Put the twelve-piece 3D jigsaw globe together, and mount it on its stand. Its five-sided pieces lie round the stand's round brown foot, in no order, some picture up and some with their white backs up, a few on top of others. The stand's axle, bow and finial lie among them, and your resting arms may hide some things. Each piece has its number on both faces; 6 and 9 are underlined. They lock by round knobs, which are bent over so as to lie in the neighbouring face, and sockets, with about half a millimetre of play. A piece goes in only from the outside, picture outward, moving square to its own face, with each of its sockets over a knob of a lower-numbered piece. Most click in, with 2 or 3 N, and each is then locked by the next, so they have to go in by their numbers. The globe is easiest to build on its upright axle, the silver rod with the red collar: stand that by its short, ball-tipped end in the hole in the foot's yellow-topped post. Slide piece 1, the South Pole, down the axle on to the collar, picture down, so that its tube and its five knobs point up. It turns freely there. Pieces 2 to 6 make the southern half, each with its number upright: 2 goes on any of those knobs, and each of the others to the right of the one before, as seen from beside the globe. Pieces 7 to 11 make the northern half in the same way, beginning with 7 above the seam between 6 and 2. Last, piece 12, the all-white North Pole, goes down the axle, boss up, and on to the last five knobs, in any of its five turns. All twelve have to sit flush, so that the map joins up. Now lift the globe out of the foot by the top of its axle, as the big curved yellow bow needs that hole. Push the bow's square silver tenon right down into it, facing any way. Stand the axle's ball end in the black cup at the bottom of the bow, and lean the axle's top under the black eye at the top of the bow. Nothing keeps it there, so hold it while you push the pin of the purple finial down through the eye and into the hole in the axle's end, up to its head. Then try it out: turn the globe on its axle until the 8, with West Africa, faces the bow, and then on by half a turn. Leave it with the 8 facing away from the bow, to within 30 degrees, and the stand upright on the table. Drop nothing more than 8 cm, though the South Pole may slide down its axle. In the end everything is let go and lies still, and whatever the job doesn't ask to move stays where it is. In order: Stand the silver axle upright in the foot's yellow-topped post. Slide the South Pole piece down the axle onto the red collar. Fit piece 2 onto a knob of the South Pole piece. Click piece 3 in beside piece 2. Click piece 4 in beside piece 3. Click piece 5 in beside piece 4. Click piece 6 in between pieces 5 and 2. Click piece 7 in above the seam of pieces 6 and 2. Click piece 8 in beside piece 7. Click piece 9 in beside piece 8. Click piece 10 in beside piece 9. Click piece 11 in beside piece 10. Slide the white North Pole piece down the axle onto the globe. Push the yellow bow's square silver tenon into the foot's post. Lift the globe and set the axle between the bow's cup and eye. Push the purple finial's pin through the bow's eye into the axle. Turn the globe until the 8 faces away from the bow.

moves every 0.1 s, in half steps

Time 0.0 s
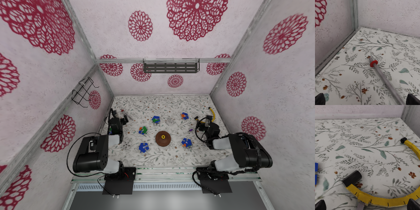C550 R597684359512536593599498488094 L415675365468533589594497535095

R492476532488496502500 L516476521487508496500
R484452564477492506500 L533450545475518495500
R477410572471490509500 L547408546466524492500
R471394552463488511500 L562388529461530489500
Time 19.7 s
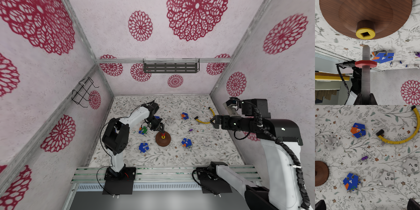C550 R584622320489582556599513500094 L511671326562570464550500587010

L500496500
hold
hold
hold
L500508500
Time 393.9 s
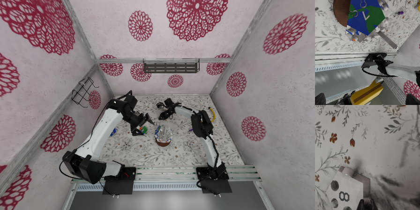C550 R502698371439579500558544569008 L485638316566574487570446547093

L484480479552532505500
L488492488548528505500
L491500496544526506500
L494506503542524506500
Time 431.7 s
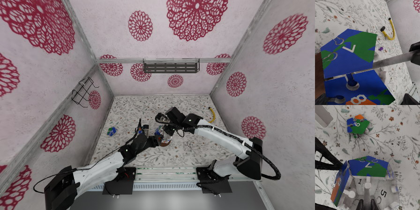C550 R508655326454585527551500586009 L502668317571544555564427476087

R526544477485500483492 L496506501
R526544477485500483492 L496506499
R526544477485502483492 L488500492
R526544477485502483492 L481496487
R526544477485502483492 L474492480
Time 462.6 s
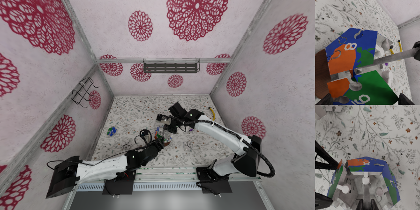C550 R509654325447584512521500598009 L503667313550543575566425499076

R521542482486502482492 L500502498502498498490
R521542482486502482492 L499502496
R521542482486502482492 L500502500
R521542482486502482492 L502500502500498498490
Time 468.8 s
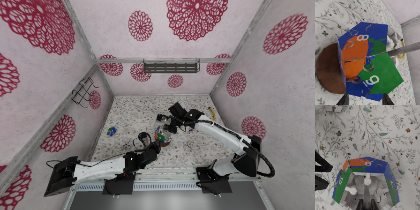C550 R509654325447584512521500598009 L500669310550545574567426500030

R521542482486502482492 L492514500498498502461
R521542482486502482492 L492514500498498502481
R521542480486502482492 L492514500
R521542482486502482492 L494510499
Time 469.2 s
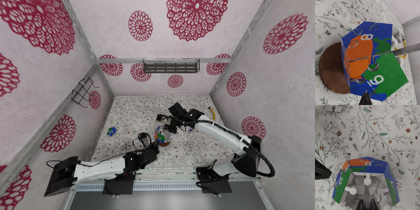C550 R509654325447584512521500598009 L499671309549546574568426501000

R521542482486502482492 L496506501
R521542482486502482492 L504506509
R521542482486502482492 L508510519
R521542482486502482492 L512510522
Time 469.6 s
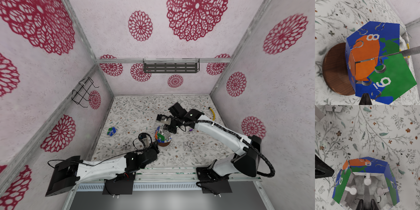C550 R509654325447584512521500598009 L499673311546547575569428503000

R521542482486502482492 L518504521
R521542482486502482492 L521496512503506495500
R521542482486502482492 L520494508503506495500
R521542482486502482492 L515492505503506495500
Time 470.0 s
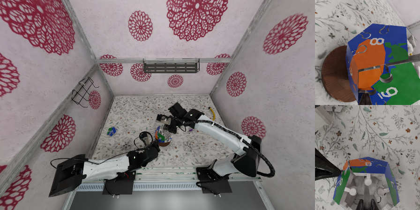C550 R509654325447584512521500598009 L500674313546547575569428503000

R521542482486502482492 L513492504501506496500
R521542482486502482492 L511492502501506496500
R521542482486502482492 L511494502
R521542482486502482492 L510494500
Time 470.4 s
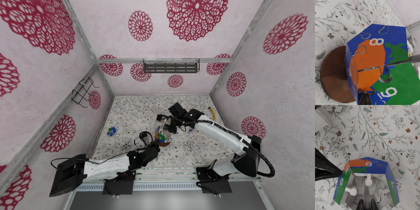C550 R509654325447584512521500598009 L500674313546546576568427503000

R521542482486502482492 L508494500
R521542480486502482492 L510494498
R521542482486502482492 L509494494
R521542482486502482492 L504492489
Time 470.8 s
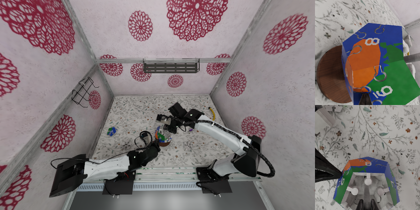C550 R509654325447584512521500598009 L501674313548546575568426502000

R521542482486502482492 L499490486
R521542482486502482492 L493486483
R521542482486502482492 L488486482
R521542482486502482492 L485490483
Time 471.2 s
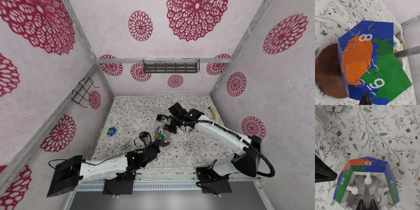C550 R509654325447584512521500598009 L501672311550545574567425500000

R521542482486502482492 L483494485
R521542482486502482492 L484498489
R521542482486502482492 L487498494
R521542482486502482492 L489500498
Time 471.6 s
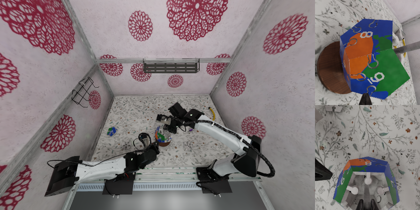C550 R509654325447584512521500598009 L500671309550545574567426500000

R521542482486502482492 L492498500
R521542482486502482492 L492496500
R521542482486502482492 L494496499
R521542482486502482492 L496494501
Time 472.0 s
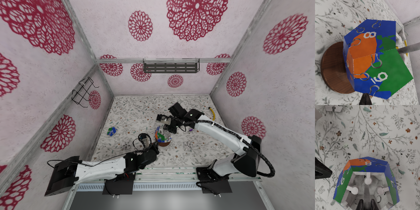C550 R509654325447584512521500598009 L499672309549546574568427501000

R521542482486502482492 L498494500
R521542482486502482492 L500492502
R521542482486502482492 L502492502
R521542482486502482492 L504492501
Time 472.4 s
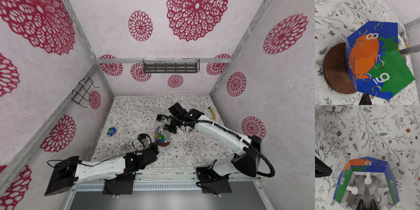C550 R509654325447584512521500598009 L499672309547546575568427502000

R521542482486502482492 L504492501
R521542482486502482492 L504494501
R521542482486502482492
R521542482486502482492
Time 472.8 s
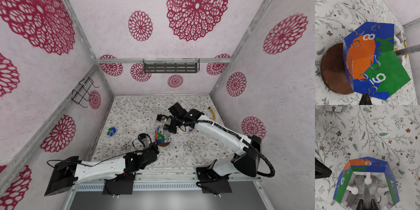C550 R509654325447584512521500598009 L499671309548546575568426502000

R521542482486502482492
R521542482486502482492
R510522490492502491492
R500502498500502498492
R500504498498514498492
R500504498498528498492
R500504500498540498492
R500504500498546498492
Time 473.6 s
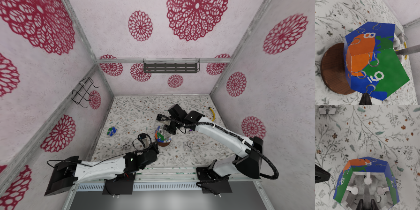C550 R509654325449584519532499595009 L499671309548546575568426502000

R502504502496548499492
R502504502496550499492
R503504504496552501492
R505504503496552501492
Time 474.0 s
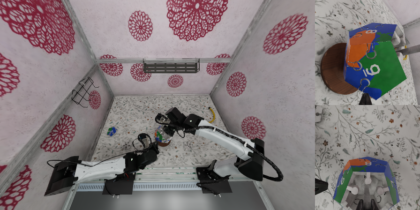C550 R508654325454584529552498586009 L499671309548546575568426502000

R505504503494552501492
R505504503494552501492
R504504501496538501492
R504504501496526501492
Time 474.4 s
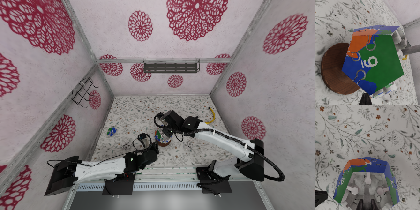C550 R509654325461584538568499573009 L499671309548546575568426502000

R502504502496514501522
R502504500496508499522
R500504498498504498517
R496500501
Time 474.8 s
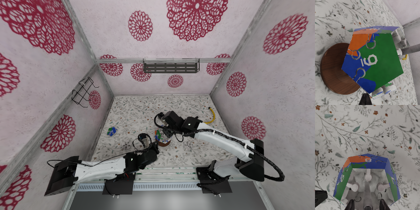C550 R510654324463585537571500571030 L499671309548545575568426502000

R493498503
R495498505
R498490502
R502478500
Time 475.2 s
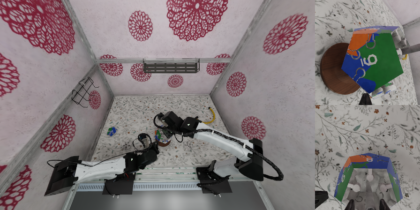C550 R509655324463585537571500570030 L499671309548546575568426501000

R509466494
R513454492
R518436488505498503500 L489492486
R524420487505494503500 L478484472498500502500
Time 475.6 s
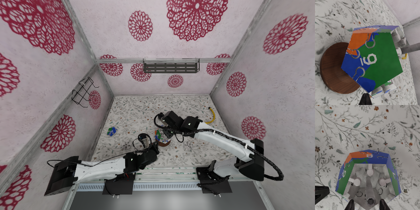C550 R511653323465587536571500570030 L499670308549545574567426501000

R521406492506480499500 L469484473497498505500
R515400495505466495500 L461492487497492507500
R513408495505454493500 L437514514492480520514
R515428495502446487500 L418526530487474531513
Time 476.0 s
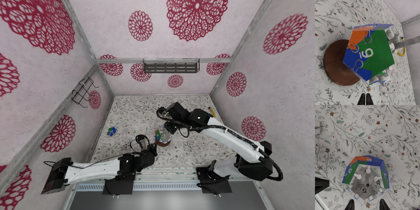C550 R511636323459584535562497579030 L496668306548548574569427503008

R519452490499444482500 L406526542486468535524
R517458485499442484500 L401528545483468538514
R515470481498452488500 L422532527484478534508
R515476481498454490500 L424532527480482534515
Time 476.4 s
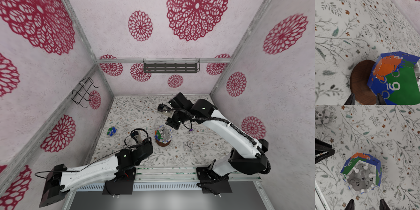C550 R513629324458587527543493590030 L483669314528557577575437519030

R513480481499454492500 L422532531478482535514
R510486486499462494500 L436524526481484530508
R510490488499466496505 L438526526477486529514
R508492488498470498505 L436528530473486528514
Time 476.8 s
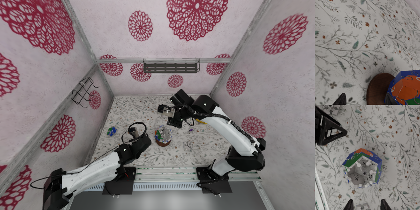C550 R514627323457588520528492596033 L474671321513566574579448532050

R504492491498474498500 L438522530474486523507
R503492493498476500500 L438522528472488522514
R503494493498476500500 L436526526469490518514
R503494493498478500500 L436520526470488516508
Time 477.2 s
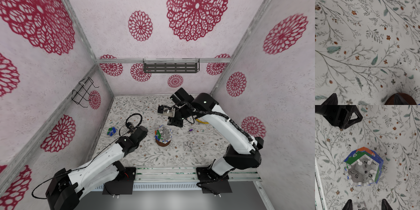C550 R514627323457589516519492598034 L464673329498575566578460548066

R503496495498478502500 L431522525470488512515
R501498496496476503500 L431524521467490510514
R501500496496474503500 L426524520467488506508
R500506498496470501500 L424524516466488504514
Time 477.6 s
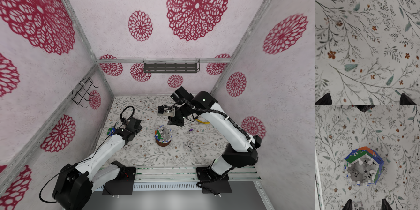C550 R514627323456589512512492599034 L453675336490582557574468559080

R498512498496464501500 L425524512467490500514
R498514498494460503500 L420526509467488498508
R499508496494468503500 L449522497475494497500
R499514494495468505500 L450520493477496494500
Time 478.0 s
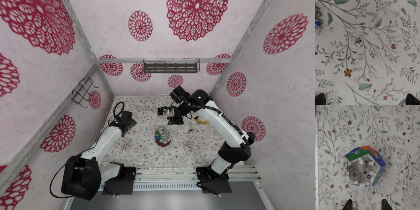C550 R514631325457590504498494600034 L440678341486588545567475570093

R497520494493464507500 L443520490476494492500
R496530499491460508500 L424520496474488491500
R498530498491468506500 L447518490478492492500
R495536497489468506500 L452520485480494490500
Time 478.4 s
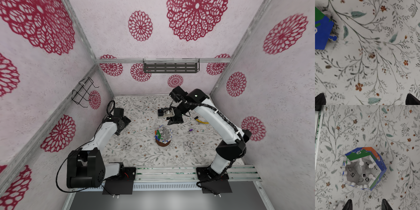C550 R514634326456590498486495599034 L429679343486591538561477576093

R497536494489466508500 L445520480479492486500
R496540499490462510500 L426522483479488484500
R496532499492470510500 L448518481481492487500
R496532499490468512500 L455518476483494485500
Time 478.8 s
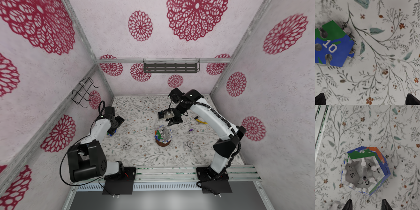C550 R514641327456589488471499596034 L417681344489594532553479582093

R496530499491468516500 L456516474485494485500
R498532500489468516500 L446518473485490483500
R498532498488472514500 L452518472485490485500
R497518494490478512500 L469516473487494484500
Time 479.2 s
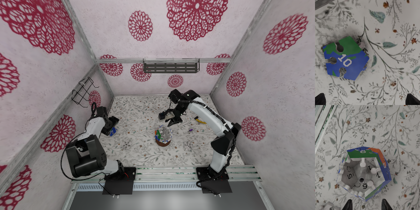C550 R514645329454587481462500592034 L407682343491595529547478585093

R496506489492484512500 L481514473489496486500
R498498488494490509500 L485512474489498486500
R500496488493494507500 L489512476490498488500
R502498487493496505500 L494512477490498488500
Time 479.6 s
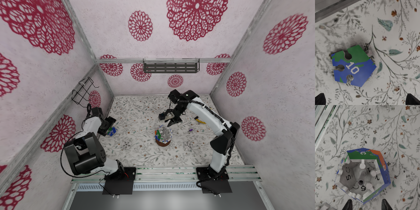C550 R513646329454586479457499590034 L402682342494596528545477587093

R502498487491496506500 L496512476492498487500
R502498489493496505500 L498512476492496487500
R502496491494498503500 L496512476490496490500
R503498493 L500512478490496490500
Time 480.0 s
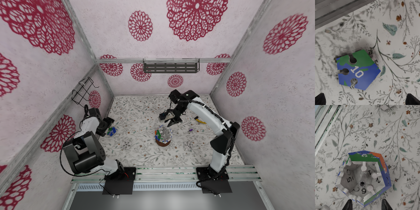C550 R513646328451584477456499590034 L399683341496596528543476587093

R503500493 L504512479490498490500
R503500495 L508510480490498490500
L512510479492500491500
L513508481492500491500
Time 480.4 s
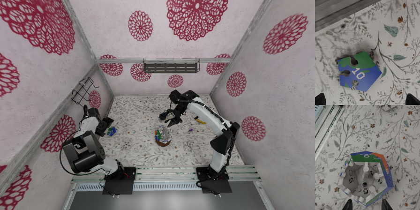C550 R513646328451584475456500590034 L398683341497596528542476588093

L512510479492498491500
L512510479490498492500
L511508482493498493500
L510508486493498495500
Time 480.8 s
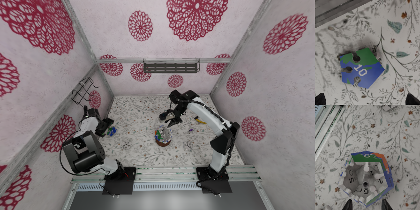C550 R513646327452584475456501590034 L399683340499597526542477588093

L506506491
L503504495
L502504498
hold
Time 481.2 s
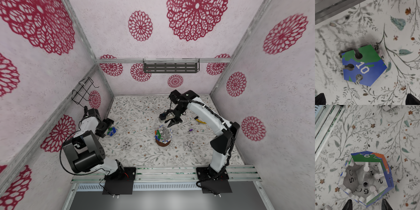C550 R513646327452584475456501590034 L400684339500597524542478588093

hold
hold
hold
R493510497 L497520505
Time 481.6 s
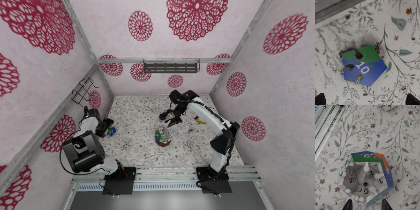C550 R513646327452584475456501590034 L400684339500597524541478589093

R489520494 L495536507502500502500
R484524491 L494546511
R482518493505500503500 L496546509
R481502495507498505500 L494530513505500503500
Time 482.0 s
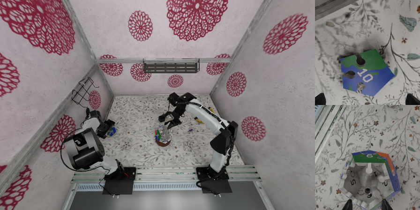C550 R512652326453584473456504590034 L400690339501597523541479589093

R483500495509498504500 L494520513507500503500
R483498495509500504500 L496516513507500503500
R484502493507500505500 L498518509
R484502493507500503500 L501522508
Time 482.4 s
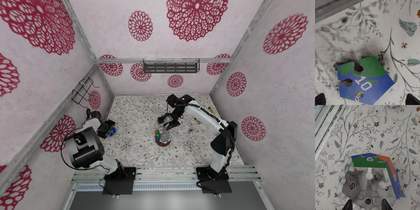C550 R511654325453584473455504589034 L399693340500597524541478589093

R485502497507502505500 L501522508
R485502495507502505500 L501520508
R489500496507500503500 L501516506
R489492498507500505500 L501510504
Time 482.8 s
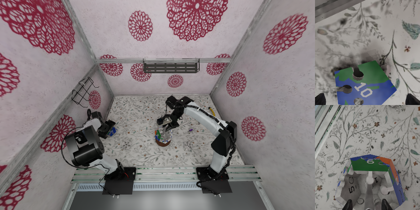C550 R510656325453584473455504589034 L399695341499597525540478589093

R490488500507500505500 L503508504
R492488500507500503500 L502506502
R493488497507500503500 L504506501
R495488497507500503500 L504506501
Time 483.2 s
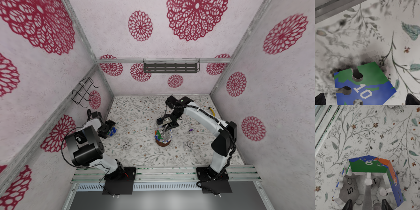C550 R509656325452584474455502589034 L399695341499597525540477589093

R496488499 L504506501
R498492500 L502504502
hold
hold
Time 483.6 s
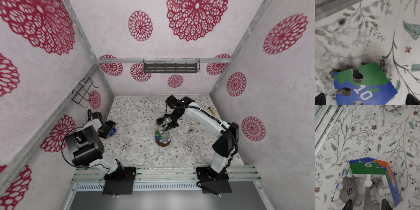C550 R509654325451584476455500589034 L399696341499597525540477589093

hold
hold
hold
hold
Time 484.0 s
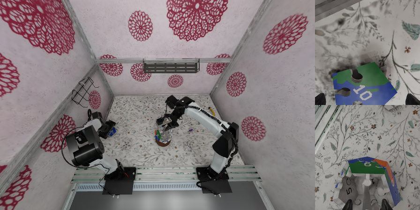C550 R509654325451584476455500589034 L399696341499597526540477589093

R500502500500500498466
R500502500500500500466
R500502500498500500487
R500502500498500500492
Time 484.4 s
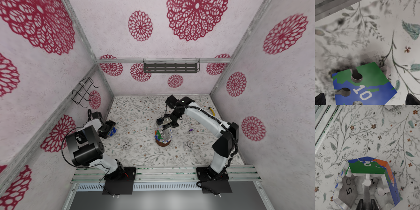C550 R509654325451584476455500589010 L399696341499597526540477589093

R500502500498500500492
R500502498498500500492
R500500500
hold
R500500498
hold
R500500500498516500492
R500500500498532500492
R500502500498544500492
R496500503500550500492
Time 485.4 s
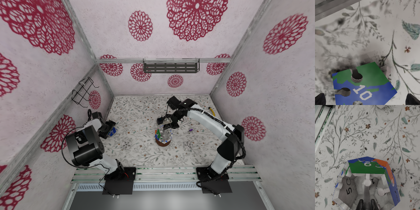C550 R509654325448584483468499595010 L399696341499597526540477589093

R494500503498554498492
R495500505498556498492
R497502505496558499492
R497500505496560499492
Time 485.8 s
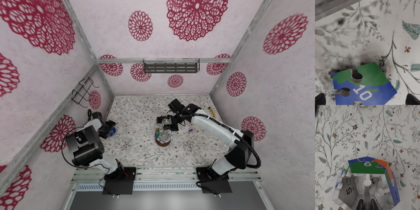C550 R509654325445584497492499600010 L399696341499597526540477589093

R497502505496560499492 L502502500
R499502504496560499492 L502504502498502498500
R504510501495546497492 L502506502
R508516499493530493492 L501506504
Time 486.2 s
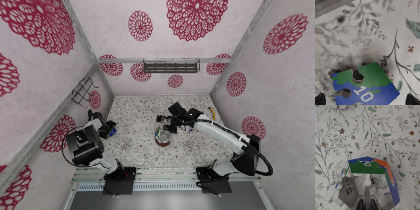C550 R509654325447584510516499599010 L399697341500597524540478589093

R511520496490518492492 L499502504
R511520494492510491492 L499498506
R514526489492506489492 L497498507
R518530486492504487492 L497500507
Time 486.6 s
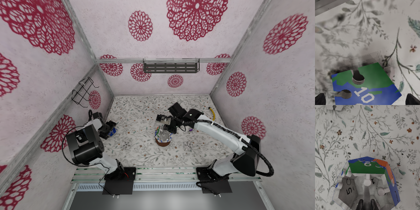C550 R509654325447584511520500598010 L399698341501597524540478589093

R519536484489504486492 L497500507
R523540481487504484492 L498500509
R521540482489504484492 L498500509
R521540482489504484492 L498500509
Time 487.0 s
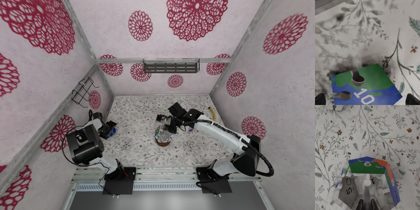C550 R509654325447584511520500598010 L399698341501597523540478589093

R523540481487504484492 L497498507
R521540482487504484492 L497498507
R521540482489504484492 L497498507
R521540482489504484492 L497498507
R519538484489504486492 L497498505
R519538484489504484492 L499498504
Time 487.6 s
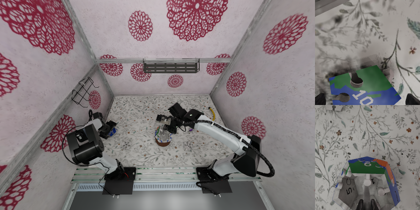C550 R509654325447584512521500598010 L399698341500597524541478589093

R519538484489502484492 L498498502
R519538484489502484492
R519538484489502484492
R519538484489502484492
R519538484489502484492 L498498500500500502460
